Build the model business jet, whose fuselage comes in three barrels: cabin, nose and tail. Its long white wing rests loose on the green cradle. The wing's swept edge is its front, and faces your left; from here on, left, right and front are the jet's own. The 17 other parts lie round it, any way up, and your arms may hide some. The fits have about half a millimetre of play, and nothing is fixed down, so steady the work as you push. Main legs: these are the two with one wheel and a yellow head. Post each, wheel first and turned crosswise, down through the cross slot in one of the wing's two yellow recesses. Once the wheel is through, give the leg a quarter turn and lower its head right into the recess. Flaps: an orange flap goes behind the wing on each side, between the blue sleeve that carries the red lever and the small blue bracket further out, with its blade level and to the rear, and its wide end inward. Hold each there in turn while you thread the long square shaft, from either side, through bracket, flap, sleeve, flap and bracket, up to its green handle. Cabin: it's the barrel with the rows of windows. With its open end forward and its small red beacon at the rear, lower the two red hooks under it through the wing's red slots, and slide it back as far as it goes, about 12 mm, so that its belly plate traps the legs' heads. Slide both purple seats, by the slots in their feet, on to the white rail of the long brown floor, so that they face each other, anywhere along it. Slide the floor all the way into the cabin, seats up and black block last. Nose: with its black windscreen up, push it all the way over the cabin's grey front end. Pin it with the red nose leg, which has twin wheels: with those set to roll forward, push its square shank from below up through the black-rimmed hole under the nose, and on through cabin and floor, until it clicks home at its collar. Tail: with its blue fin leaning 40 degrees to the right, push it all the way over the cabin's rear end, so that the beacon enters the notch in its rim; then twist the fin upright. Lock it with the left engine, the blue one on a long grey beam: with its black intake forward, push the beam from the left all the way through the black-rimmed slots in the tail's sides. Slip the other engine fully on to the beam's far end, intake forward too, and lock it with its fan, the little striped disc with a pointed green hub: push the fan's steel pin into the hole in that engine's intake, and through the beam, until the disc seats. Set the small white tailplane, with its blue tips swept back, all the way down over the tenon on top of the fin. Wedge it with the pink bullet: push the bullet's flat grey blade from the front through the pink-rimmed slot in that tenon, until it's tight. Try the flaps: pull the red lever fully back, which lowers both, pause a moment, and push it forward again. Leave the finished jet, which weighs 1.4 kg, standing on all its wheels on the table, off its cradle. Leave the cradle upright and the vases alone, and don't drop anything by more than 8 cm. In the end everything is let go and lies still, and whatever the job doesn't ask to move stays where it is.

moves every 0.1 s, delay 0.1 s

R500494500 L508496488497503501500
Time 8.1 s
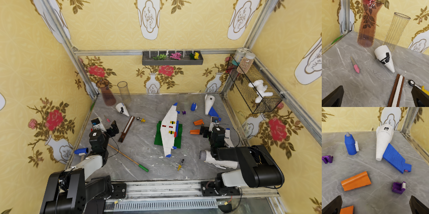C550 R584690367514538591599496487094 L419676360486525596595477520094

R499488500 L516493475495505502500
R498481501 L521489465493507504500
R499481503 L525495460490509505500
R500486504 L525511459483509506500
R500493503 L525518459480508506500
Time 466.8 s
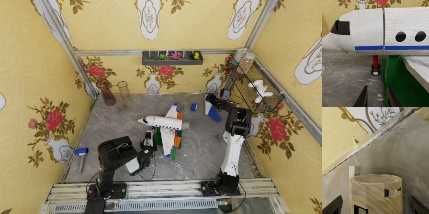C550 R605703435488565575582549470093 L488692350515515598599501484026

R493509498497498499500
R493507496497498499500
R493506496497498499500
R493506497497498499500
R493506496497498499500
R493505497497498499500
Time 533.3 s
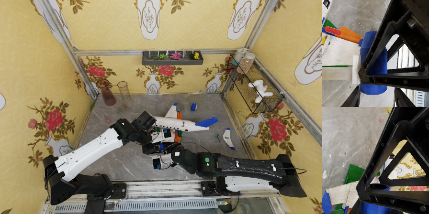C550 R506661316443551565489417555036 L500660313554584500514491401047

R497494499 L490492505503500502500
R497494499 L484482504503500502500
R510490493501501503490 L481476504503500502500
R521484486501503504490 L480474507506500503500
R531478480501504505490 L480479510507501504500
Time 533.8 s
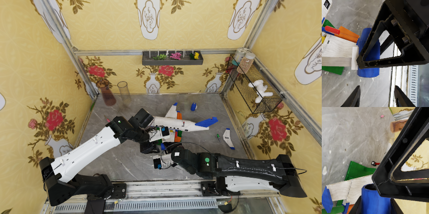C550 R510661316447551567488417554036 L498653312556583497514487402047

R535476477501505506490 L489489524508503505540
R539481480501507505490 L497497537508505506540
R541486482501509504490 L505503548509507506527
R543492484501512504490 L510512552508509507506
R545498486501514504490 L510515552509510507500
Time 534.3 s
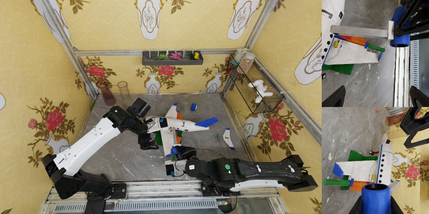C550 R524656307449547572494415552036 L499649322556583496509488401091

R546500488502516505490 L510514550510510506500
R538512497502516506490 L509516550510510505500
R529521504502515507490 L509519550509510505500
R522530509502514507490 L508521550509510506500
R509535511501509506490 L508525549509510506500
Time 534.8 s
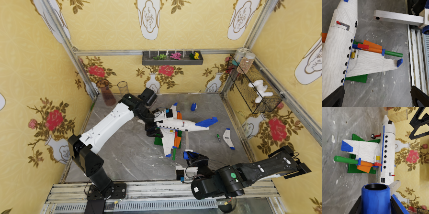C550 R537664306461545581501413549036 L505652338556583493499492400091

R498533511501505507490 L507527547508510506500
R489528511500503509490 L505527544508509506500
R484516506499500509490 L502523535507507506500
R483504505499498509490 L500523530507506507500
R484498505498496508490 L498521526506505507500
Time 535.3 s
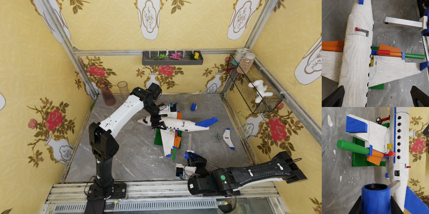C550 R539677311467542584506412547036 L510658351555583490490495401091

R487498506498496506490 L498522527506505507500
R488498504498495505490 L496524526505504507500
R488497502498494505490 L495523523505504507500
R488497500498494504490 L495521520505503507500
R488498500498495504490 L495519519505503507500
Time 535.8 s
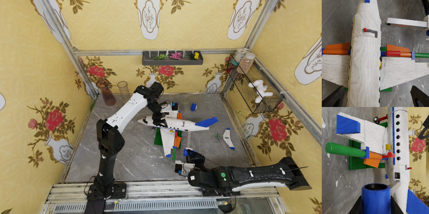C550 R539678315467542585508412546036 L512661356554583490486497401091

R488497500498495504490 L495519519505502507500
R489497500498495505490 L495520519504502507500
R490497500497495505490 L494521519504502507500
R489497498498495505490 L493520517504502507500
R489495496498495506490 L491518514504501507500
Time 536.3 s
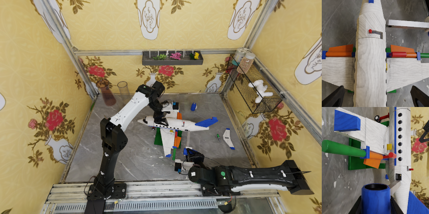C550 R539679316467542585507412547036 L513662359554583489484498401091

R488495495498495506490 L491517512504501507500
R489495495498496506490 L491516512504501507500
R489495496498496505490 L491516512504501507500
R491495497498497505490 L491516512504501507500
R493496497499498504490 L492515511503500506500
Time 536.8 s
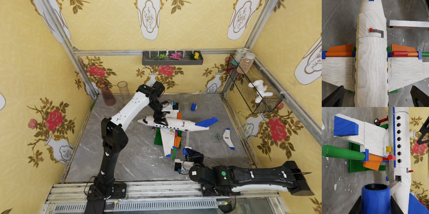C550 R537679316464542583508413548036 L513663359554584489483498401091

R496497498 L492512509503500506500
R498497499 L494507507503499505500
R499497499 L496502504503499503500
R499498500 L498500502
hold
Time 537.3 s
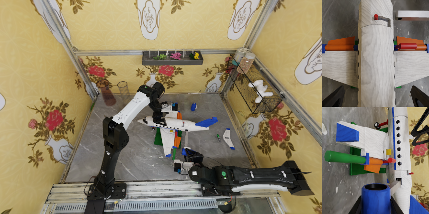C550 R536678315462542583509413548036 L511667362549587491483499401091

hold
R500498500 L501498499
R500498500 L501498499
L501498499
L501498498
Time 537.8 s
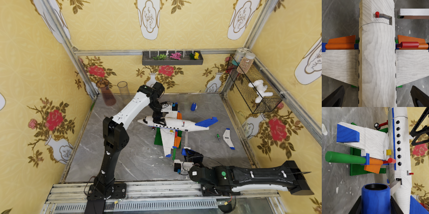C550 R536678315462542583510413549036 L511667362548587491483500401091

L501497499
L501496498
L501494499
L501494499
L501494499
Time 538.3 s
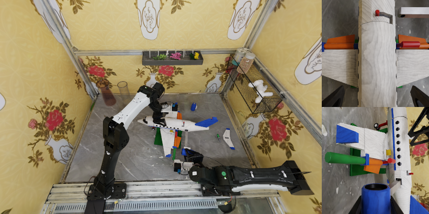C550 R536678315462542582510413549036 L511668362548587491483499401091

L501494499
L501495499
L501495499
L501496499
L501498499
hold
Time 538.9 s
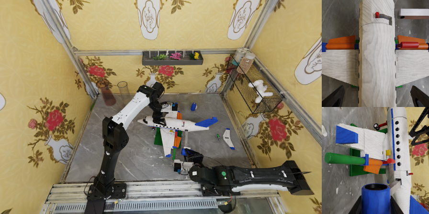C550 R536678315462542582510413549036 L510667362549587492484500401091

hold
R501501502 L507509498
R501501503499500500490 L512517497
R501501504 L513521497499501500500
R500502503 L515524497
R498502501 L514523499
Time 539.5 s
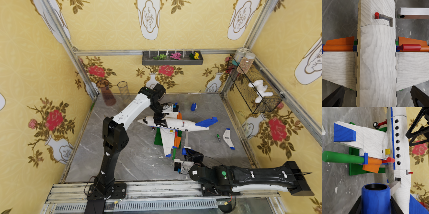C550 R537678316463542583511413548036 L513669361549587492483501401091

R497502500 L511525500
R497502500 L509525500
R497502500 L508523500
R497502500 L507522500
R498502499 L507522500
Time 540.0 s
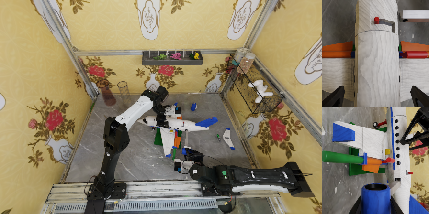C550 R536677316462542582510414549036 L516674361550586492483501401091

L507522500
R500502500 L506523499
R501502500 L504522499
R501502500 L503520499
R501502500 L502518500
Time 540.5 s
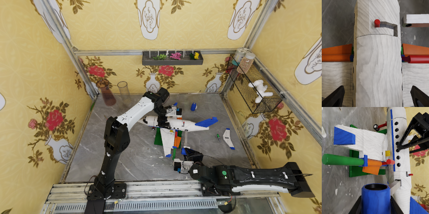C550 R536677316461542582510414550036 L518675361551586493483502401091

R501502500 L501518499498500503500
R501502500 L501518499498500503500
R501502500 L500518499498500503500
R501502500 L500517499498500503462
R501502500 L500514501499500502462
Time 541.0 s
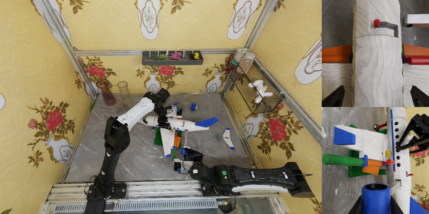C550 R536677316461542582510414550036 L518676360550586492483501401075

R501502500 L500511502499500502479
R501502500 L499511500499500502487
R502502500 L499511501499500502487
R502502500 L499510500499500502487
L499510500
L499510500
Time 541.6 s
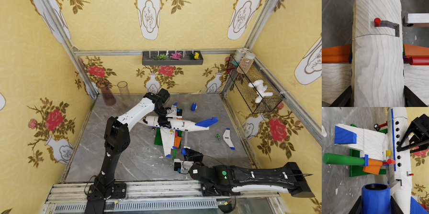C550 R536678316461543582510414550036 L518676361550586493484501401068

L499510501
L499510501
L499510500
L499510500
L499510500
L499510500
L499510500
L499510500
L499510501
L499510500
L499510501
R500500501 L499510500
R499500502 L499510500
R499499504 L499510501
R499499505 L499510501
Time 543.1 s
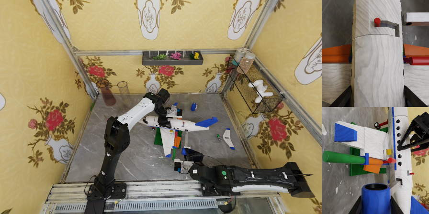C550 R537678317463543582510414549036 L518676361550586493484501401068

R498498505 L499510501
R496499504 L499510500
R496499505 L499510500
R496499506 L499510500
R496499506 L499510499
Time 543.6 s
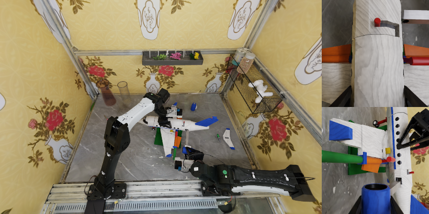C550 R537678318463543582510414549036 L518676361551586494485501401068

R497499506 L498510499499502502490
R497499507 L498510498499503502490
R498499507 L498510498499503502490
R498499506 L498510497499504502490
R498499505 L498510496499504502490
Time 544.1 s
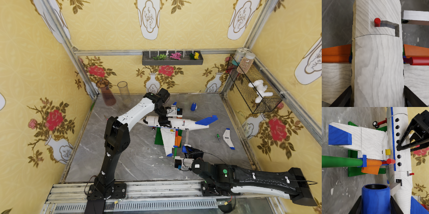C550 R537678319462543582510414550036 L519676362551586495487501401068

R498499504 L498510496499504502490
R499499504 L498510496499504502490
R499499504 L498510496499504502490
R499499504 L498510496499504502490
R499499504 L497510496499504502490
R499499504 L498510496499504502490
R499499504 L498510496499504502490
R499499504 L498510496499504502490
R499499504 L497510496499504502490
R499499504 L498510496499504502490
R499499504 L498510496499504502490
R499499502 L498510496499504502490
R499499500501500500490 L498510496499504502490
R498499498 L497510496499504502490
R498499496500500501490 L498510496499504502490
R499499496 L498510496499504502490
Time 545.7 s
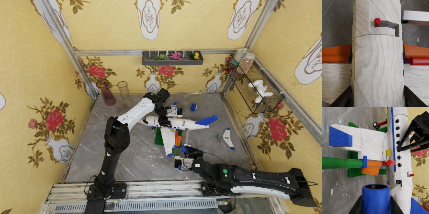C550 R537678319461543582510414550036 L519676362551586494487501401068

R499500495499499501490 L498510496499504502490
R499499497500497500490 L498510496499504502490
R500498498500496501490 L498510496499504502490
R500499499500495500490 L498510496499504502490
R500500498499494500490 L498510496499504502490
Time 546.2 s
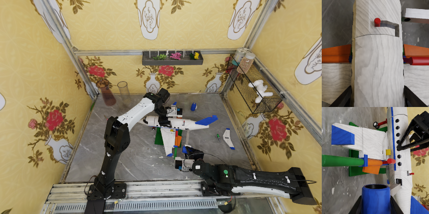C550 R538678319460542582511414549036 L519676362551586494487501401068

R498501498499493499490 L497510496499504502490
R497503496499492499490 L498510496499504502490
R496503496499492499490 L498510496499504502490
R496502496499492499490 L498510496499504502490
R495501497499493499490 L497510496499504502490
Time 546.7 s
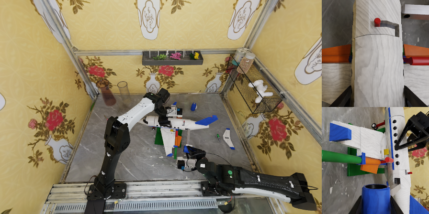C550 R539677319457541581510414549036 L519676362551586494487501401068

R495501497499494499490 L498510496499504502490
R494501497499494499490 L498510496499504502490
R494501497499495500490 L498510496499504502490
R495500497499496500490 L497510496499504502490
R496499498 L498510496499504502490
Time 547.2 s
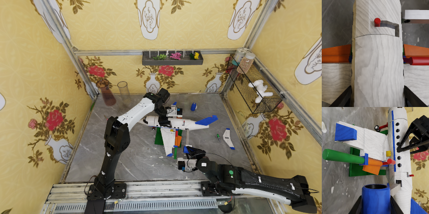C550 R538678318454543578506414551036 L519676362551586494487501401068

R498498499 L498510496499504502490
R499497500 L497510496499504502490
R499497501 L497510496499504502490
R500497501 L498510496499504502490
R500497501 L498510496499504502490
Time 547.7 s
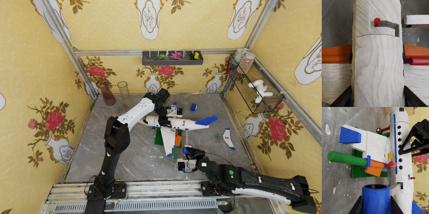C550 R538678318453543577506414551036 L519676362551586494487501401068

R500497501 L498510496499504502490
R499497501 L497510496499504502490
R499498500 L498510496499504502490
R499497500 L497510496499504502490
R499498500 L498510496499504502490
R500498501 L498510496499504502490
R500498501 L497510496499504502490
R500497501 L498510496499504502490
R499497501 L498510496499504502490
R500497502501500501490 L498510496499504502490
R500497502 L498510496499504502490
R500496502 L498510496499504502490
R499497501 L497510496499504502490
R499498500 L498510496499504502490
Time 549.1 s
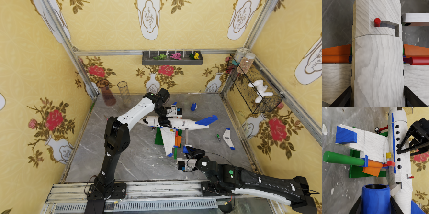C550 R538678319454542578507414550036 L519676362551586494487501401068

L497510496499504502490
L497510496499504502490
L498510496499504502490
L498510496499504502490
L498510496499504502490
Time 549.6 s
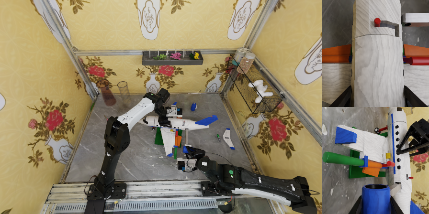C550 R538677318453542578506414550036 L519676362551586494487501401068

L497510496499504502490
L497510496499504502490
L497510496499504502490
L498510496499504502490
L498510496499504502490
L498510496499504502490
L498510496499504502490
R500500501 L497510496499504502490
L498510496499504502490
R500500502 L498510496499504502490
L497510496499504502490
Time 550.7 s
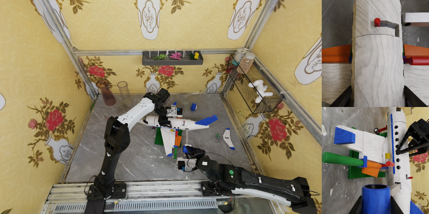C550 R538677319453542578507414550036 L519676362551586494487501401068

R500501501 L498510496499504502490
R500501501 L498510496499504502490
R500501501 L498510496499504502490
R501502502 L498510496499504502490
R501501502 L498510496499504502490
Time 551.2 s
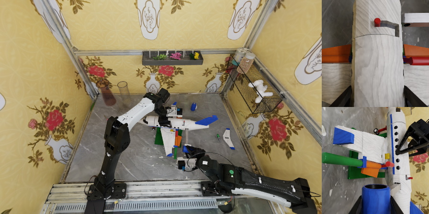C550 R538677319452542578507414550036 L519676362551586494487501401068

R501502502 L497510496499504502490
R501502503 L498510496499504502490
R501502503 L498510496499504502490
R501502504 L497510496499504502490
R502502504 L497510496499504502490
